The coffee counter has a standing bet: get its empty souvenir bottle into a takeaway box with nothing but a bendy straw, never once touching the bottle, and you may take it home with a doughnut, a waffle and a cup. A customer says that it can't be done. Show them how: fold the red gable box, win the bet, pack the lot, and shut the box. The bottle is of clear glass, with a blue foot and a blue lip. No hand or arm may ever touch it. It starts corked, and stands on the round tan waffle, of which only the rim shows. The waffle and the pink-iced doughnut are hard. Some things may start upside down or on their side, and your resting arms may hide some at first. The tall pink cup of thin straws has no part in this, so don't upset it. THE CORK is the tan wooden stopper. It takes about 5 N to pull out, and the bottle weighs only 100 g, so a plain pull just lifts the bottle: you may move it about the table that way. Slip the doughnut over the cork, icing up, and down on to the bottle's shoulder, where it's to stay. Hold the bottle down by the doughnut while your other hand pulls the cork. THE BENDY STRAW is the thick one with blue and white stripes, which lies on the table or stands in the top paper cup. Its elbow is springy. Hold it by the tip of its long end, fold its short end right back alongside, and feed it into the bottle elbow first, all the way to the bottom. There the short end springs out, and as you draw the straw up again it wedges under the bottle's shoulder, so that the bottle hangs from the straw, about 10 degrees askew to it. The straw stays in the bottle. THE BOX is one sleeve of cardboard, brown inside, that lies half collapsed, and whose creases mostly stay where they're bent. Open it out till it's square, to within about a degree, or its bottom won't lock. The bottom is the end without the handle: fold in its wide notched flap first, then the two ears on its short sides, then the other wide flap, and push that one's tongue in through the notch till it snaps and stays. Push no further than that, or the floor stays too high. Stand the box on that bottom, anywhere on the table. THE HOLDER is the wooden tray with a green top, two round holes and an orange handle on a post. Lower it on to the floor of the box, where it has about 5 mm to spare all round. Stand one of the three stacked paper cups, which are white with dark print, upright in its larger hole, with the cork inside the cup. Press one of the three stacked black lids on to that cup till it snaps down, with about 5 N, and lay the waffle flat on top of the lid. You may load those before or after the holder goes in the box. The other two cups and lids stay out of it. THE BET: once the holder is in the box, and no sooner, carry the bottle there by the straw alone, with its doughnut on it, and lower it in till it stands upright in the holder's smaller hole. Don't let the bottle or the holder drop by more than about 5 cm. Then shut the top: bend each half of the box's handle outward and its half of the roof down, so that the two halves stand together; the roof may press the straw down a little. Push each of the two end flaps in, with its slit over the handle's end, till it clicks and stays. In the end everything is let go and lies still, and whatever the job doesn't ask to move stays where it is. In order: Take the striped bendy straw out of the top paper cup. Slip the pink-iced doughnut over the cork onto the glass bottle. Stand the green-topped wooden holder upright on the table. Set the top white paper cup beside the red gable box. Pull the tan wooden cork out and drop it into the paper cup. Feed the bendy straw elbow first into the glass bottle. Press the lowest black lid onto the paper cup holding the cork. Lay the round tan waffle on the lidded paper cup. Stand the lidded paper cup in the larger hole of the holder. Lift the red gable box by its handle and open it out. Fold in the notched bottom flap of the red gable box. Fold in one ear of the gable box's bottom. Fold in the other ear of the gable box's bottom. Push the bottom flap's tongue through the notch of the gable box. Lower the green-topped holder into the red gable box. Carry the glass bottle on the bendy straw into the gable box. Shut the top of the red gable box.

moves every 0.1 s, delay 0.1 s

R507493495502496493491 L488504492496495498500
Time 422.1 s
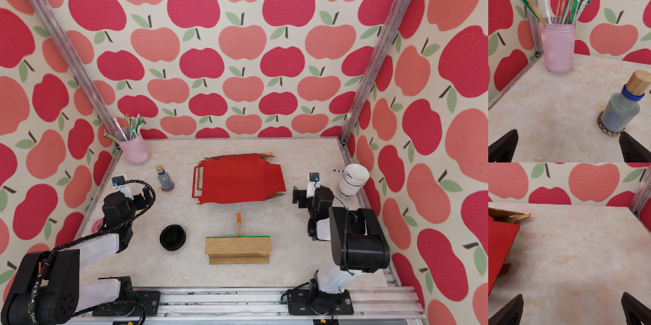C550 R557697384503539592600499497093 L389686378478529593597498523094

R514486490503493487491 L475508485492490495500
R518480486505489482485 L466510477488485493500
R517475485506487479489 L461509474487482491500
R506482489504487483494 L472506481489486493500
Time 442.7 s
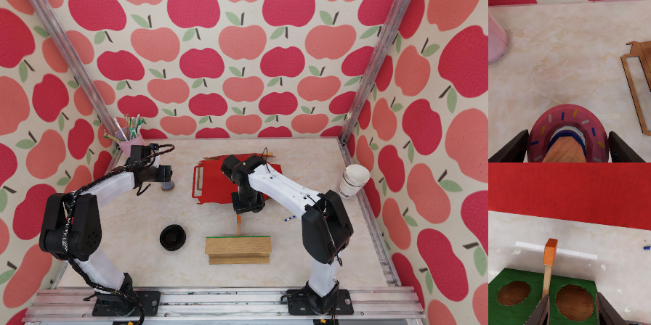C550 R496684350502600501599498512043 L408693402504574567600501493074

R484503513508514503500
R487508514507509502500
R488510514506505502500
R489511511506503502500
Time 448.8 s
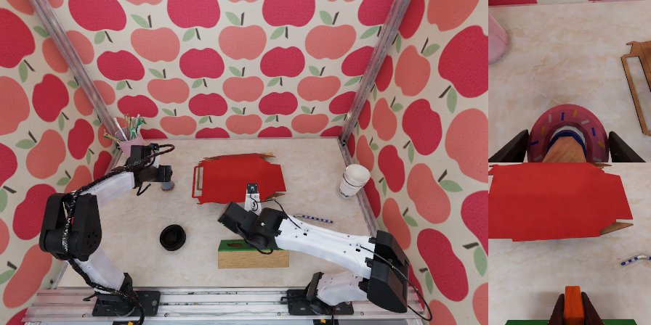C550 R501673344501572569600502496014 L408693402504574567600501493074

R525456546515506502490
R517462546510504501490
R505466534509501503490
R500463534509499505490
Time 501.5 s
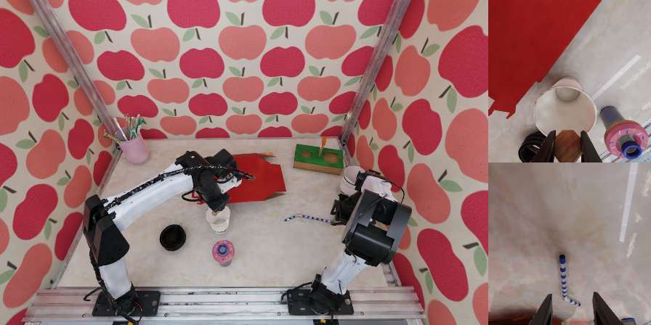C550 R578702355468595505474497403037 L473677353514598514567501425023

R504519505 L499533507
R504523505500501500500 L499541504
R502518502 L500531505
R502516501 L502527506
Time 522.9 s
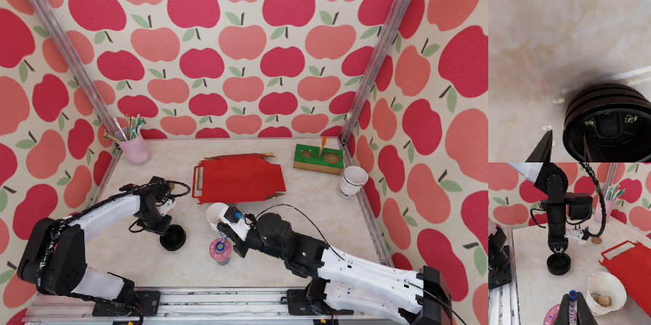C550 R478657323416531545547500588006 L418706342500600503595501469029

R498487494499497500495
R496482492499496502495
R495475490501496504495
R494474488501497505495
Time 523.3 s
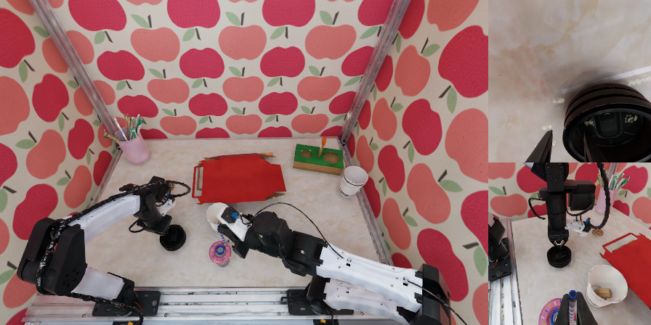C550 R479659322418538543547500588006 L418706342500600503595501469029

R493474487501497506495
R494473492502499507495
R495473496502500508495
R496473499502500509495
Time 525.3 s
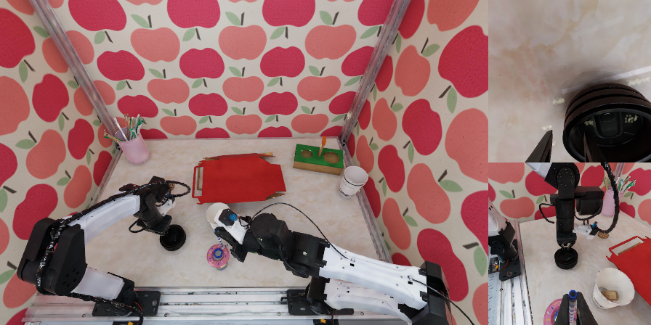C550 R477655318417537541544501590006 L418706342500600503595501469029

R498489501502500504495
R498490501502500504495
R498490501502500504495
R498491500502500504495
R498491501502500504495
R499491500502500503495
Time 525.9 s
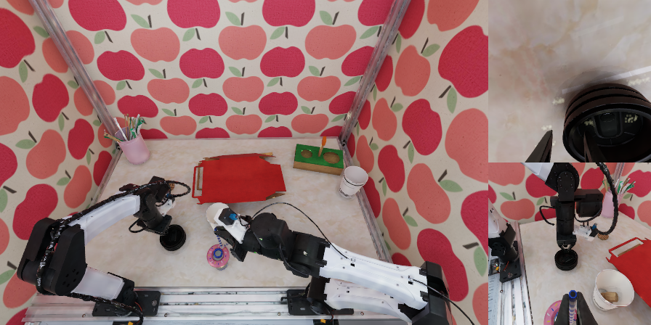C550 R477655318416537541544501590006 L418706342500600503595501469029

R499491500502500503495
R499492500502500503495
R499483500502500503495
R499475500502500503495
R499469500502499503495
R499472499
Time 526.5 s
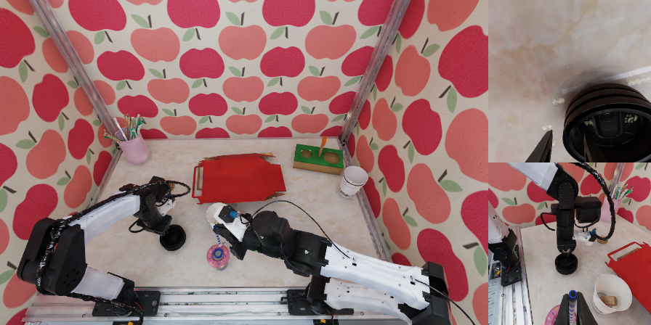C550 R477649319415533541544502590006 L418706342500600503595501469029

R499490496500497498495
R498505495500496497495
R498514494500495496495
R498517495500496496495
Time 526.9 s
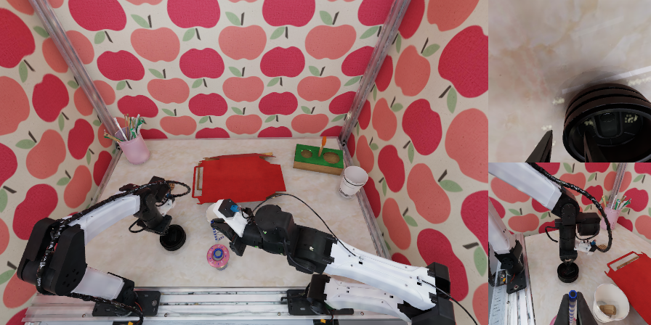C550 R476643318413531540542502591006 L418706342500600503595501469029

R498519495500497496495
R498522496500498496495
R499519497500498497495
R499514497
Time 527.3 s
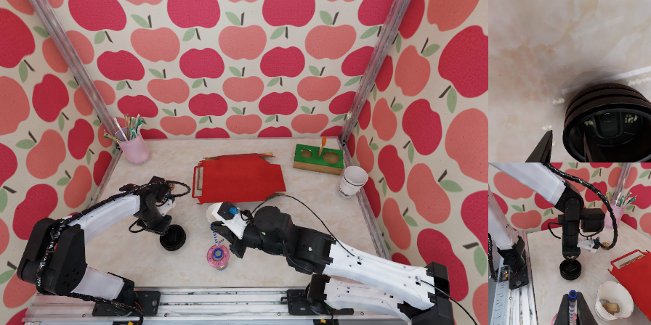C550 R476646317413533538540502591006 L418706342500600503595501469029

R499508498
R499506499
R499506499
R499506499
R499506499
R499506499
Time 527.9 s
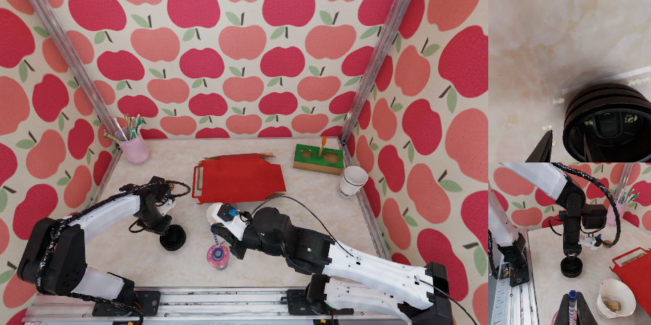C550 R476647317413534537540503592006 L418706342500600503595501469029

R499504499
R499502499
R499502499
R499502499
R499502499
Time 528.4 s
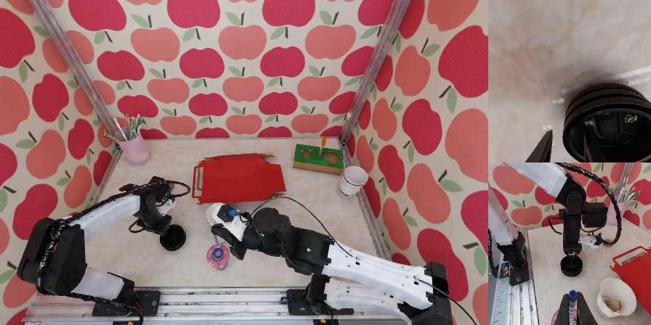C550 R476648317413534537540503592006 L418706342500600503595501469029

R499502499
hold
hold
hold
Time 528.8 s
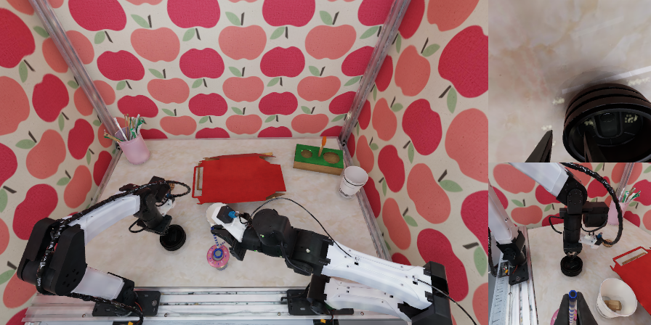C550 R476648316413534536539502592006 L418706342500600503595501469029

hold
hold
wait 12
R500505500501501501495
R500509499
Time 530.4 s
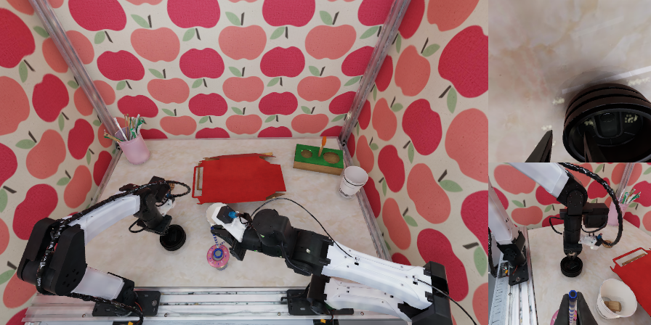C550 R476648316413533536539501592006 L418706342500600503595501469029

R500512499
R500510501
R500508501
R500509501500502500495
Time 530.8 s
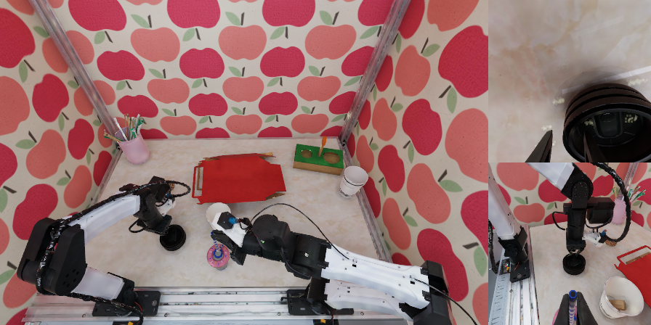C550 R476653315412533535537501593006 L418706342500600503595501469029

R500510501
R500511501499502499495
R501515500499502497495
R501517499499502496495
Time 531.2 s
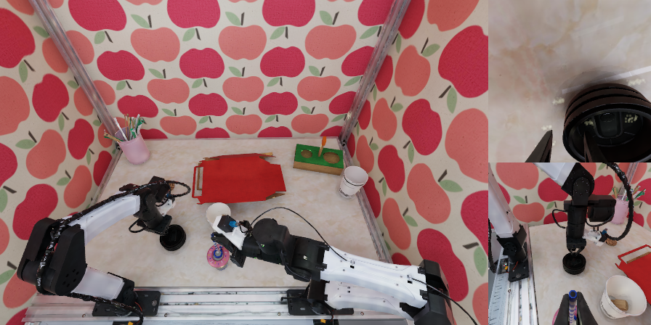C550 R475655314412532535538501593006 L418706342500600503595501469029

R502519500498503496495
R503521501498503495495
R503518502498503496495
R503518503498503496495
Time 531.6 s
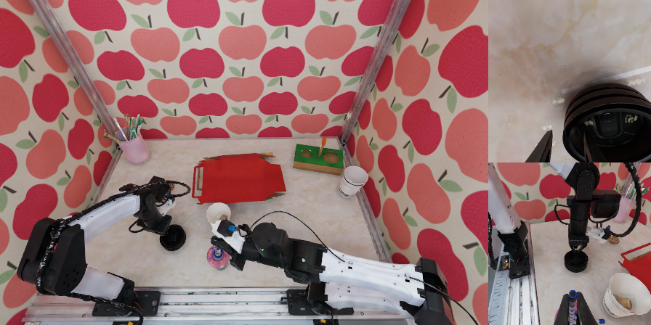C550 R475658313412533535537500593006 L418706342500600503595501469029

R503520503497503495495
R503520502497503495495
R503521502497502495495
R503522502497502495495
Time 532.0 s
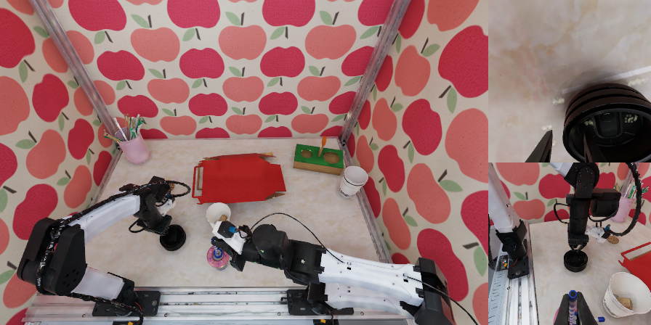C550 R475659313412532535537500593006 L418706342500600503595501469029

R503520502497502495495
R503517503497503495495
R503513503498503496495
R503513503498502495495
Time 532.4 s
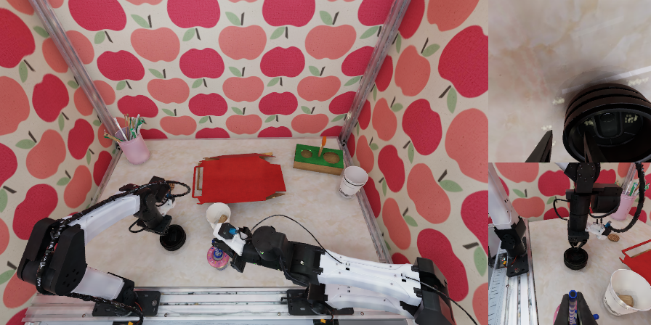C550 R475661313413533535538500593006 L418706342500600503595501469029

R502513503497502495495
R502513503497502495495
R503513503497503495495
R503513503498503495495
R503512503498503495495
R503513503497502495495
R503512503497502495495
R503512503497502495495
R503512503497502495495
R503512503497502495495
R503512503497502495495
R503512502497502495495
R502512502497502495495
R502512502498502495495
R503512503498502496495
R503511503498502496495
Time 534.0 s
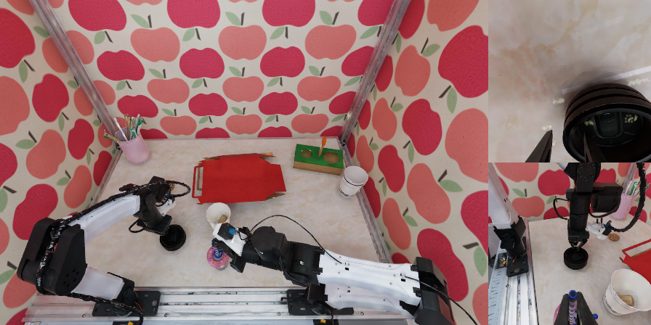C550 R475662313413533536538500593006 L418706342500600503595501469029

R503511503498502496495
R503511502498502496495
R503511502498502496495
R503511502498502496495
R503511503498502496495
R503515504498502496495
R502518504498502497495
R501521503498502497495
R501520504
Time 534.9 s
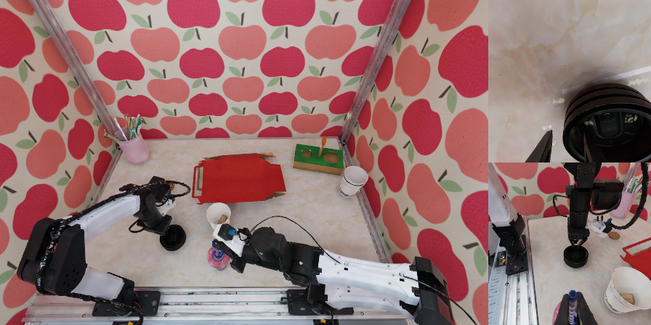C550 R475664313413535535538500593006 L418706342500600503595501469029

R500518504
R499515505500501502495
R498515505501502504495
R498514505501501505495
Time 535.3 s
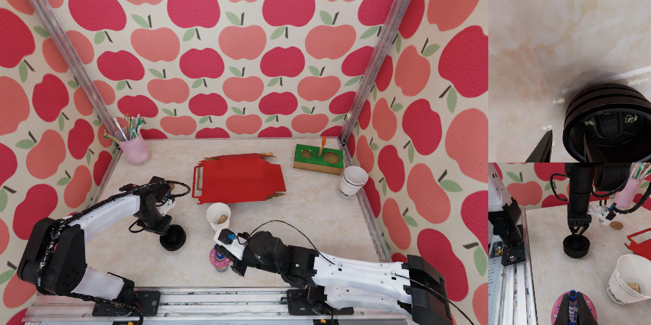C550 R476673313415539535538500592006 L418706342500600503595501469029

R497511504502501505495
R496506505502501506495
R495501505502501506495
R496500505502501506495
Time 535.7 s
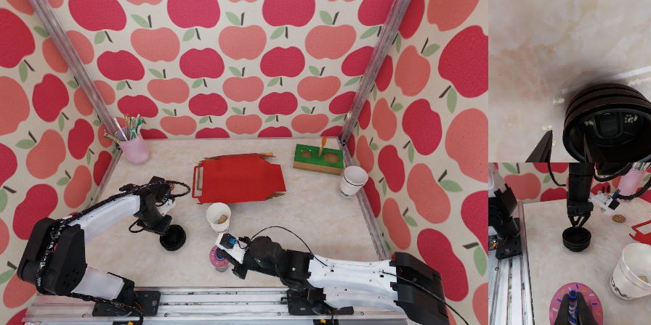C550 R476680313415539535538500592006 L418706342500600503595501469029

R496498505502501506495
R497499504502501505495
R497497504502501505495
R498500504501501504495
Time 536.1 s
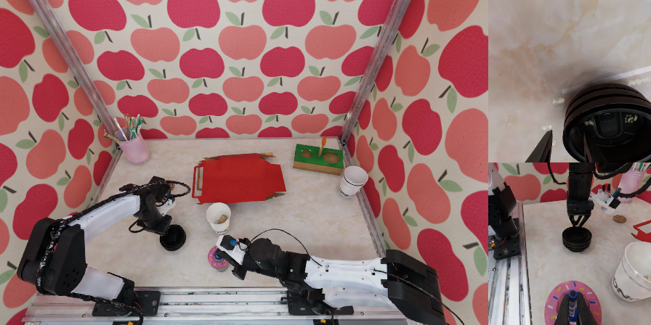C550 R476682313414537535538501592006 L418706342500600503595501469029

R499503504501501503495
R499505504
R500505503
R501505503
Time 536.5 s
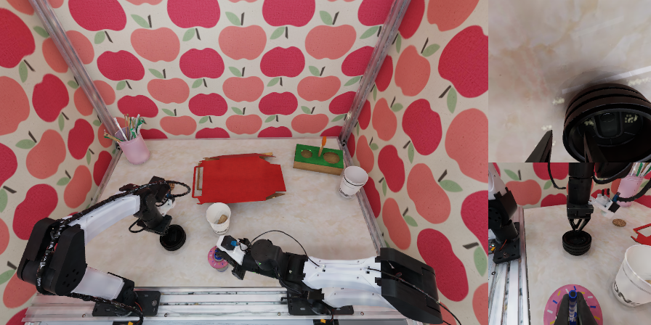C550 R475682314413533536538501592006 L418706342500600503595501469029

R502505503
R502505502
R501505502
R501505502
R501505502
R502505502
R502505502
R502505502
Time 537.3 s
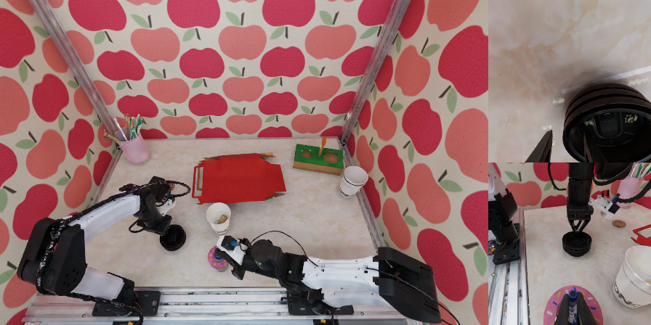C550 R475682314412532536538501592006 L418706342500600503595501469029

R502505502
R502505502
R502505502
R502505502
R501505501
R501505501
